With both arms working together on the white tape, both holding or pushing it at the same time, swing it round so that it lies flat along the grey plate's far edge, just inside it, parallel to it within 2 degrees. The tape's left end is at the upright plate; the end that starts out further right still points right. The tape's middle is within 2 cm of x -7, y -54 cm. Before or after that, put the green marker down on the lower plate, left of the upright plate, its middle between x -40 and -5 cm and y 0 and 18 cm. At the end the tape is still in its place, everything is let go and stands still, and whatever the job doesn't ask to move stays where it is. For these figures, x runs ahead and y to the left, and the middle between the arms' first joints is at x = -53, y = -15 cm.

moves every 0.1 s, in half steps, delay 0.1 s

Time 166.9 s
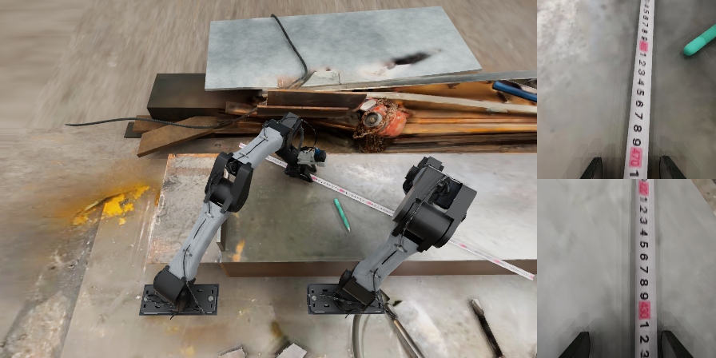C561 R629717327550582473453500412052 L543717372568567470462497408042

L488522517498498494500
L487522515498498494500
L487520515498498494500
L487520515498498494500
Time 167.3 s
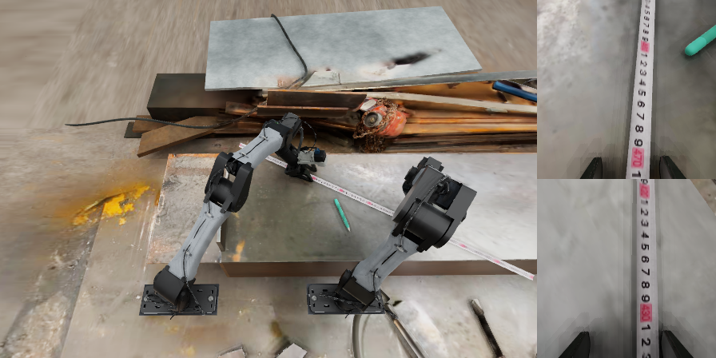C561 R629717327551582473453501412052 L543717372569566470462497408042

L487520515
L488520514
L488520514
L489518511
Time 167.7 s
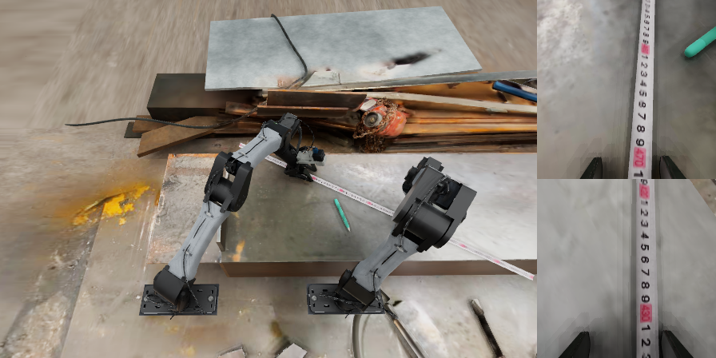C561 R629717327551582473453501412052 L543717372571563468461498408042

L489518511
L489518511499496506500
L489518511501496507500
L489518511502496506500
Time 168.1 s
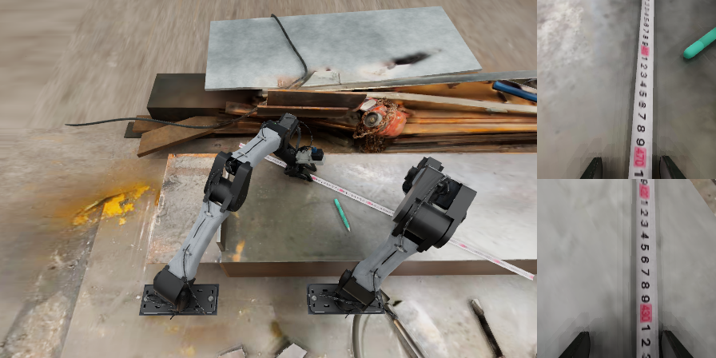C561 R629717327551582473453501412052 L543717372572562468461498408042

L489518511502496506500
L489518511501496507500
L487520510501496507500
L489518509501496507500
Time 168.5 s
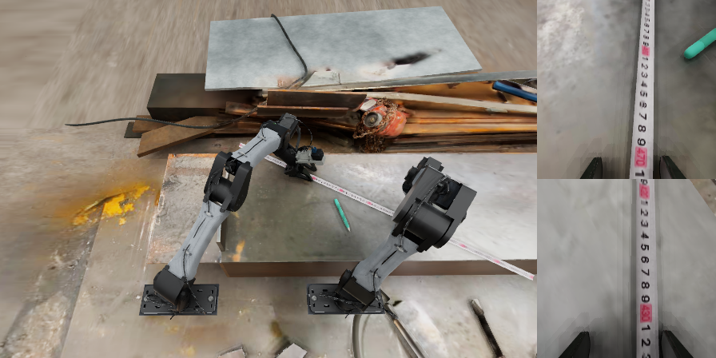C561 R629717327551582473453501412052 L543717372572562468461498408042

L489518509501496507500
R497496500503502500487 L489516509501496507490
R497494500501502502487 L489512509501496507490
R498494501503502500461 L488512507501496507476
R498494501503502500466 L489512506501498507481
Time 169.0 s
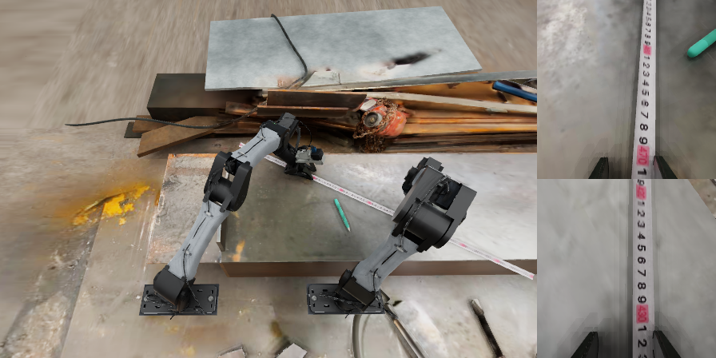C561 R629717327551582473453501412021 L543717373573562469461499408023

R498494501503502500486 L491512502499498508491
R498494501500502500492 L491512502499498508500
R498494501500502500492 L491512502499498508500
R500494503502502499492 L491512502501498507500
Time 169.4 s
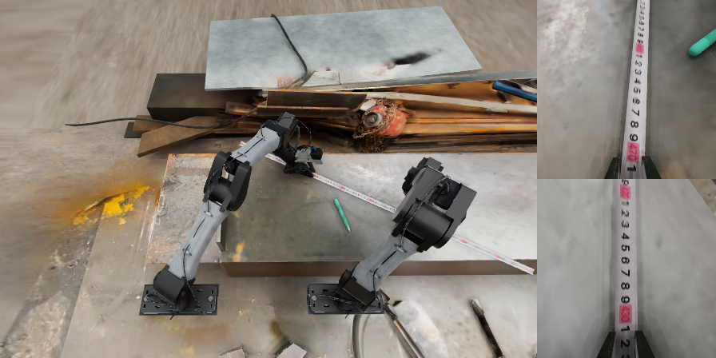C561 R629717327551582473452501412015 L543717374573562469462500408017

R500494503 L491512502501498507500
R501494502 L491512502499498508500
R502494503 L493512501499498508500
R502494503 L494512502501498507500
R504494505 L492512503501498507500
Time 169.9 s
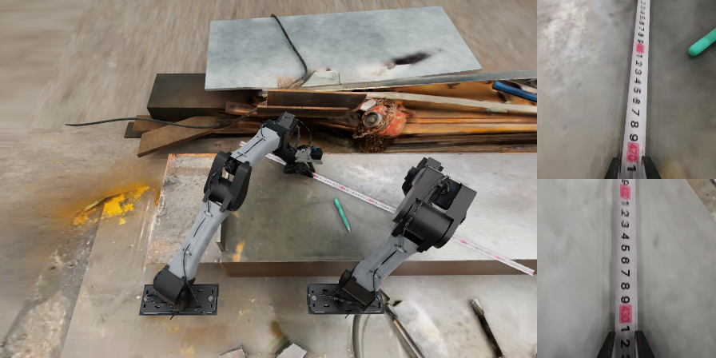C561 R629717326551582472452500412015 L542717374572562469461499408017

R504494505 L494512502501498507500
R504494505 L494512502501498507500
R504494505 L494512502501498507500
R504494505 L494512502501498507500
R504494505 L494510502501498507500
R504494505 L492512503501498507500
R504494505 L494510502501498507500
R504494505 L494510502501498507500
R504474505 L492508503501498507500
R504454505 L494506502501498507500
R508448514505498496490 L495506504501496507500
R514450522506496495490 L497508505502496506500
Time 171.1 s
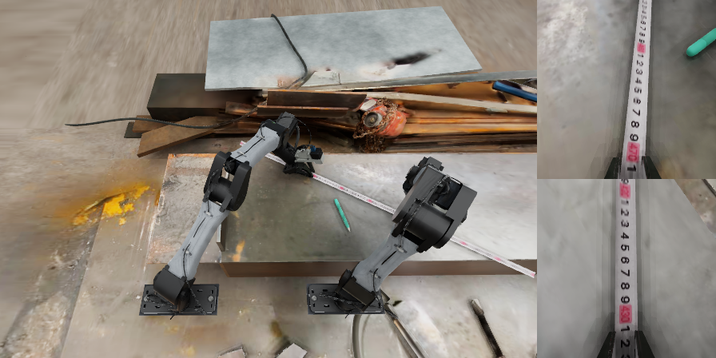C561 R628715326549582470451497413015 L542716373573561468462498408017

R522460531506492495490 L498512507502494509500
R529466543508490494490 L501514507502492509500
R535474554506486495490 L502516509503490510500
R540482560503484495490 L502518509500488513500
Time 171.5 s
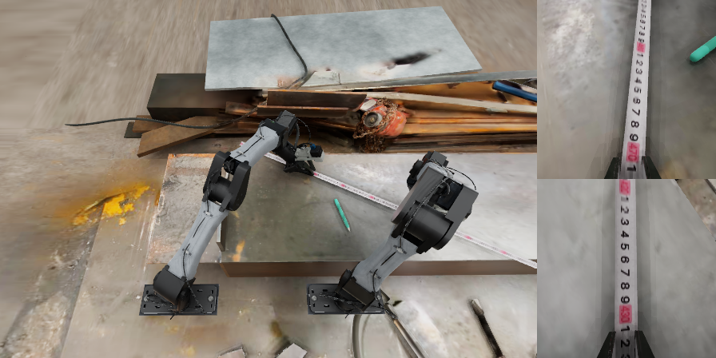C561 R631711330550583474453501411015 L543715375575560471464500407017

R542492566499482496490 L501522507498484514500
R544494572496480495490 L502520509498482514500
R547492580496478495490 L501520507494482515495
R547490583495476494490 L502518509494480515505
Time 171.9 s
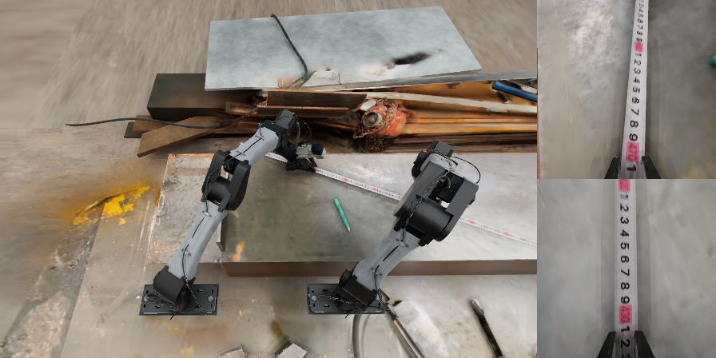C561 R636711341550584480461501408015 L544715379577560477470502405016

R538490559497482492490 L500518503494486515500
R537488560495480491490 L500518500493484513500
R541486569495478491490 L502516503494484512500
R538486562495480491490 L500516500493484513500
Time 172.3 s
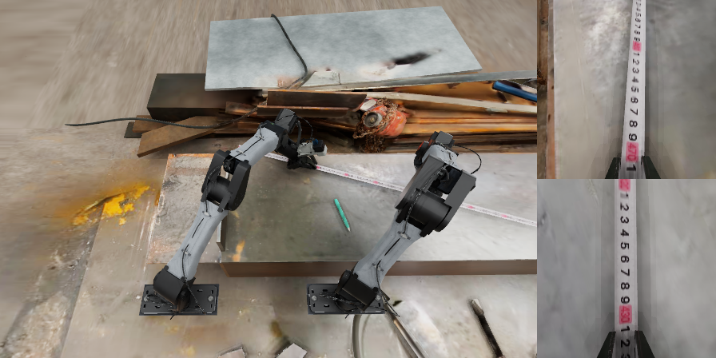C561 R639712352551585485469502405015 L546715382578560483476503403016

R535488564494480489490 L499516498491484512500
R534486573493478491490 L499516498491484512500
R532486561493482491490 L498516497491486512500
R530486565494480489490 L496514495491486512500
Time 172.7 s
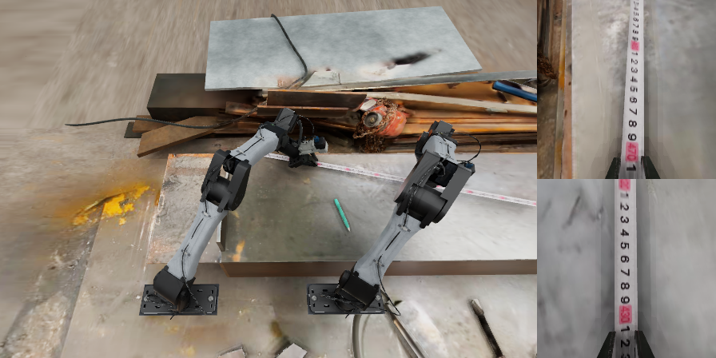C561 R642712363551585490477502403015 L546715385578561488483503401016

R531484575496478488490 L498512497492484509500
R528484559496482488490 L498512494492488509500
R526486559496482488490 L497508492489488509504
R524484563495480487490 L497504492489488509500
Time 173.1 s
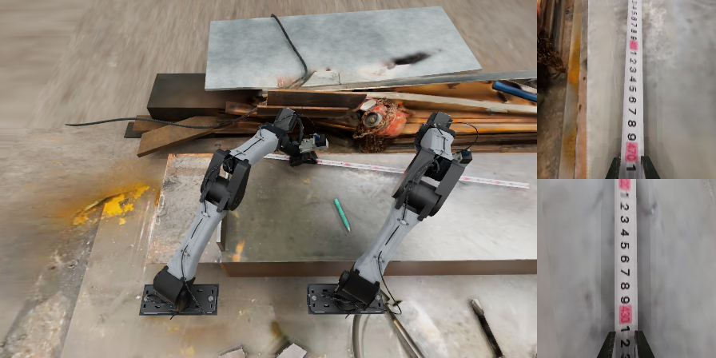C561 R643712372551586493484502401015 L546715387578562493489503401016

R523482556495482487490 L497504492491490507500
R522484551495484487490 L497504492492490506500
R523486548496486485490 L497504492491490505500
R520488545496486485490 L495506494492492506500
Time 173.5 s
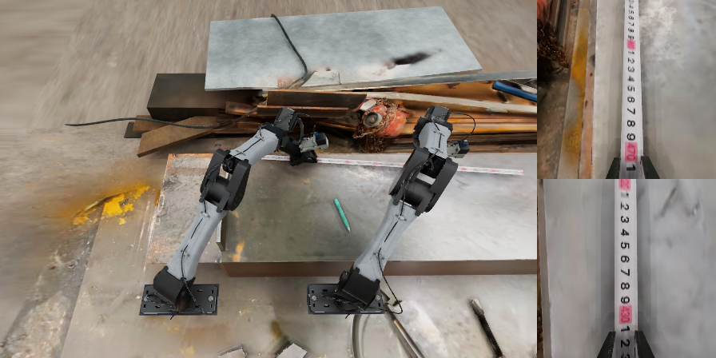C561 R644713381552586498492502400015 L546715388578563496494502400015

R516490536495488487490 L493506491491494505500
R513488533495490487490 L491506489492494503500
R511488530496490485490 L490506487492496503500
R510488525496492485490 L492506486492496503500
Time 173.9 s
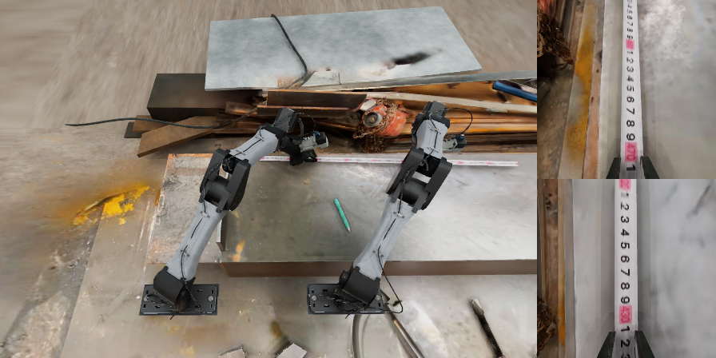C561 R644714385551586500495502400015 L545716389577564498497501400015

R508490524496492485490 L492506486492498503500
R508490527496492485490 L489506486492498503500
R509490521495492484490 L490506485491498502500
R511492517495494484490 L492504483493498501500
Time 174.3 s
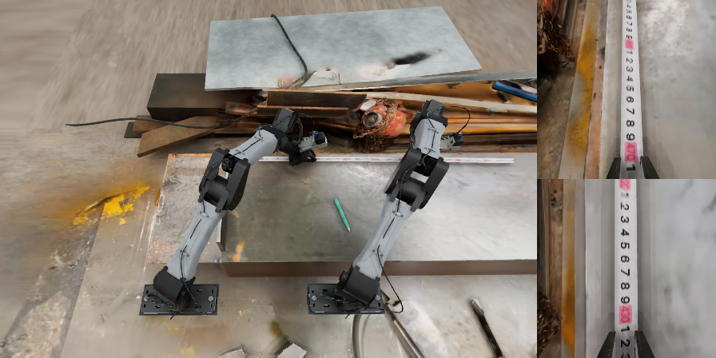C561 R643715388551586501497503400015 L544716389577564499498501400015

R514494512495494484490 L496504482493500501500
R514494512495496484490 L498504484491500502500
R515494509495496484490 L498504484491500502500
R515494509495496484490 L499502486493500501500
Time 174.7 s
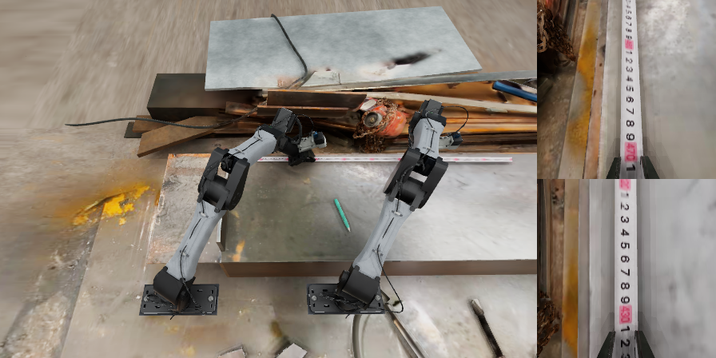C561 R643715388551586501498503400015 L544716389577564500499501400015

R515492509495496484490 L499502486493500501500
R515494509495496484490 L498502484493500501500
R516494508495496484490 L498502484491500502500
R515492506493496485490 L499502483491500502500
R514490499495498487490 L501502482493502501500
R516490495494500489490 L501502482493502501500
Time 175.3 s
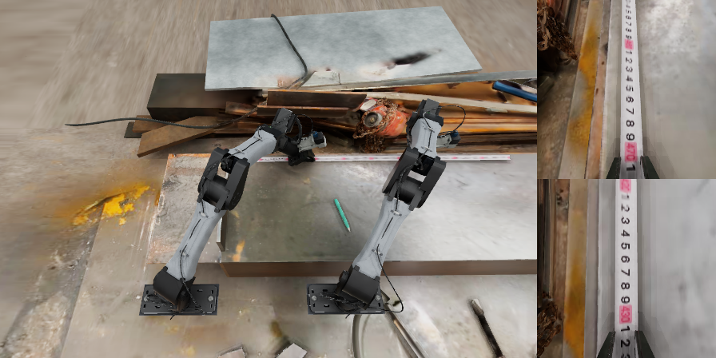C561 R643715390553585502500503400015 L544716390577564501500501400015

R515490493495500491490 L501502482493502501500
R514492492497500492490 L499502483493504501500
R514492492496500495490 L499502483496504501500
R509494493 L499502483496504501500
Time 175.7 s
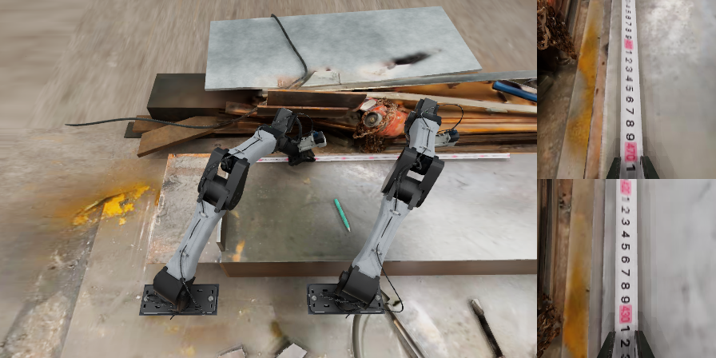C561 R643715391555583502501502400015 L544716390577564500500500400015

R508496494 L499502483496504501500
R508496494 L499502483496504501500
R506496495 L499502483496504501500
R506496495 L499502483496504501500
R506496495 L498504484
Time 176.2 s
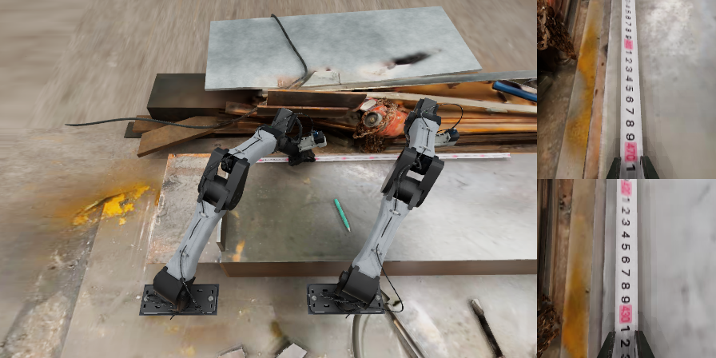C561 R643714390556583501501501400015 L544716389577564500500499400015

R506496495 L498504484
R505496496 L498504484
R505498496 L498504484
R505498496 L498504484
R503498498 L498504484
R503498498 L496504485
L496504485
L496504485
L495504487
L495504487
L495504487
L493504488
R500504497 L495506487
R499508493 L493506485
R500512490 L493506485
R499514488 L493506485
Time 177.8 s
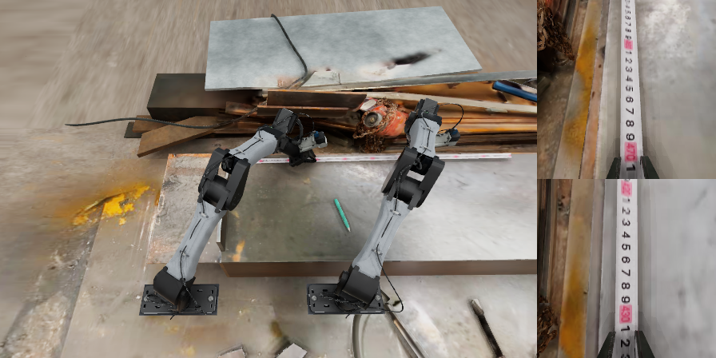C561 R643716390556583501501500400015 L545717388577564499501498400015

R498502491 L493502488
R499494493 L494498489
R498494491 L494498489
R498494491 L493498491
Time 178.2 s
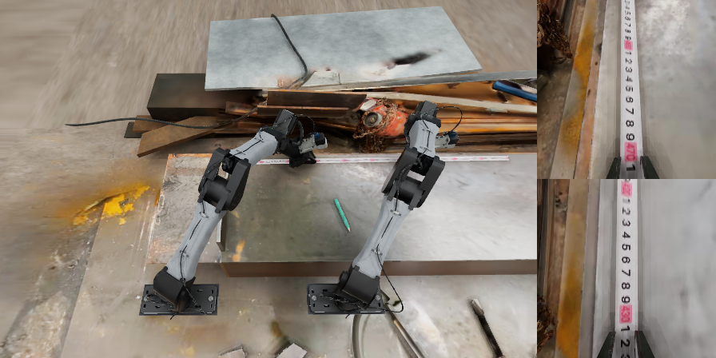C561 R643717389556583501502500400015 L545717388577564499501498400015

R498494491 L493498491
R498494491 L493498491
R498494491 L493498491
R498494491 L494498489
R498494491 L493498491
R498494491 L493498491
R498494491 L493498491
R498494491 L493498491
R498494491 L493498491
R498494494 L494496492
R498494497 L494494495
R499494498502502499540 L494494495500504500532
R499494498502502499540 L494494495500504500532
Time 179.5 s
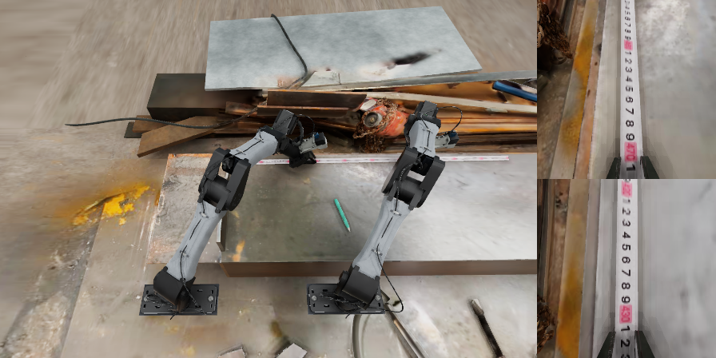C561 R645716389558582500502499400030 L545717387577564498500497400029

R490498500502502503523 L494494499503502500517
R467506516509498511500 L492494503
R454510526511496514500 L492494503
R453514527510496515500 L492494503
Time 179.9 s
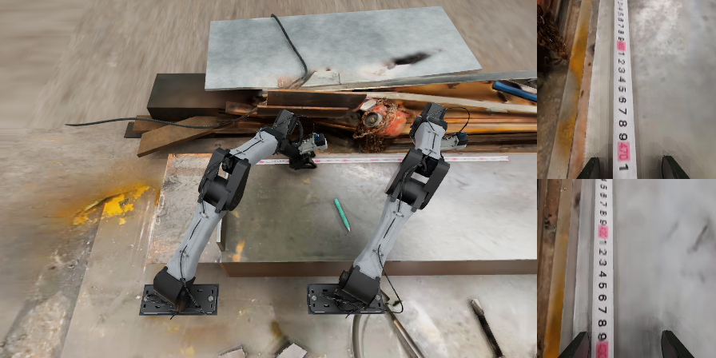C561 R650713385562578496498497400053 L545717387577564497498497400046

R456518524508496517500 L494492505
R468520517507498515500 L493488508
R482510509504500512500 L493482508
R491502505503500510500 L493476508
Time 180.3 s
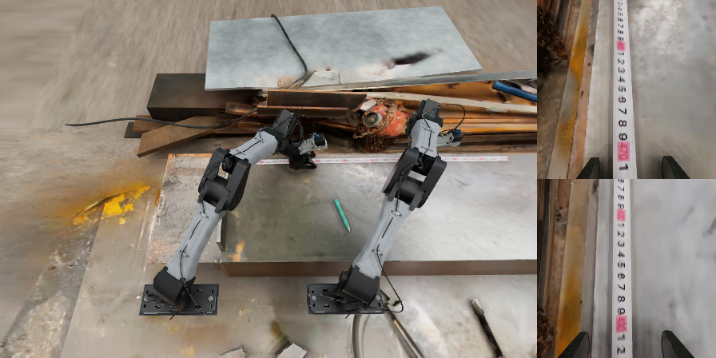C561 R646713388559580499500499400053 L545717387577564497498498400046

R490478500503500508500 L494462505500492503500
R485462494503500508500 L493448501501486504500
R478444479505498506500 L491440492499476508500
R477426470508498504500 L495430484499468508500
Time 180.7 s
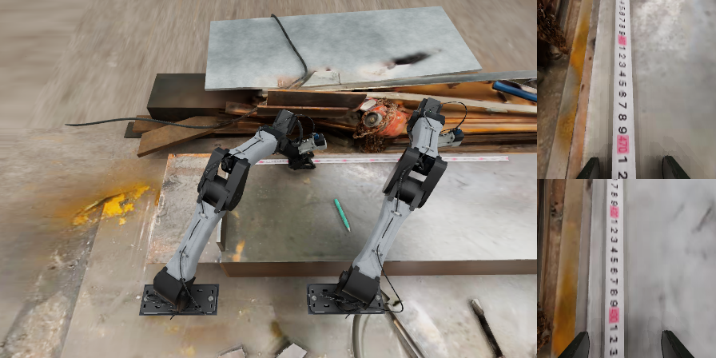C561 R644709386558581498500498400053 L542717386573568500504496400046

R475438468506498505500 L502428486498470504500
R476454460503498508500 L514422479500468503500
R475474448499498508500 L522416473500468500500
R478488446497498510500 L525412470500470497500
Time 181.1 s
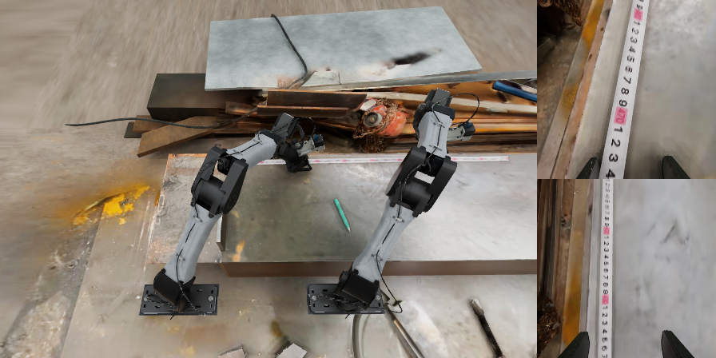C561 R640695379559581501500501400053 L538717383564576511523495403046

R482482441499498508500 L531408468499470496500
R481476436499498508500 L536402464499470493500
R486480437499498508500 L537400466501472489500
R490480435499496508500 L541396465501472489500
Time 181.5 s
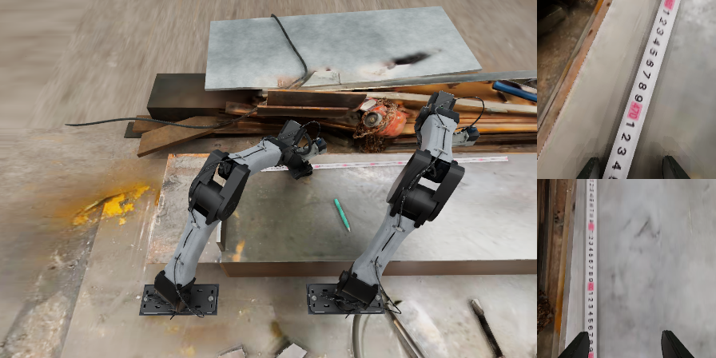C561 R637688370559581501500502400053 L538717378553583519541495409046

R487486429497496510500 L544392466502470486500
R487494434497496510500 L545390467503474485500
R488492433497496510500 L546386464502472483500
R487494429497494510500 L547384466502470483500
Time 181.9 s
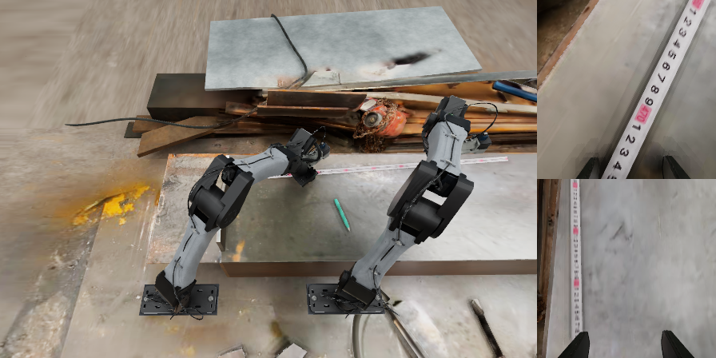C561 R635681359558581501499502400053 L538717372543587525556496418046

R490496435497494510500 L548382470502472480500
R493496432497494510500 L553378467502470480500
R490498429497494510500 L554376465501466479500
R492506441496494511500 L556374474504472476500
